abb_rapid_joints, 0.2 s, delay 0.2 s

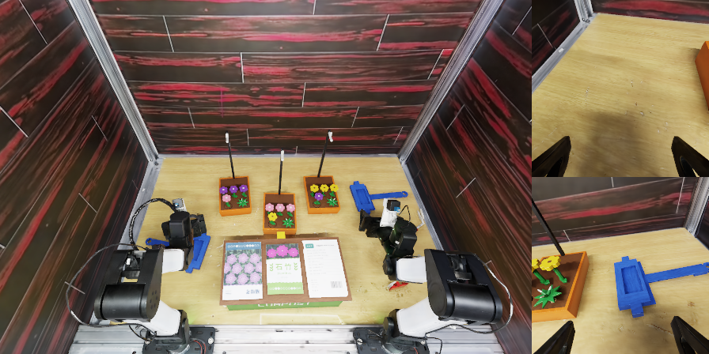R joints -8 89 17 55 -9 4, 377 -326 104, 95 4 -30, 1 -99 -11, 89. L joints 0 89 24 33 -14 -6, 373 350 65, 81 25 -52, 27 -96 -4, 94. Camera -116 53 914, 63 0 -78, 0 -100 0
T_ROB_R: MoveAbsJ [-7.9,89.1,16.9,54.8,-9.4,4.3], vmax, fine, tool0;
T_ROB_R: g_MoveTo 89.0;
T_ROB_L: MoveAbsJ [0.1,88.8,24.0,32.8,-14.1,-6.0], vmax, fine, tool0;
T_ROB_L: g_MoveTo 93.6;

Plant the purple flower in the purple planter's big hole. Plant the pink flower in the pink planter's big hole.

T_ROB_R: MoveAbsJ [6.4,83.7,27.4,29.8,5.0,6.9], vmax, fine, tool0;
T_ROB_R: g_MoveTo 65.6;
T_ROB_L: MoveAbsJ [-4.0,84.0,33.5,8.3,-16.1,-8.2], vmax, fine, tool0;
T_ROB_L: g_MoveTo 83.7;
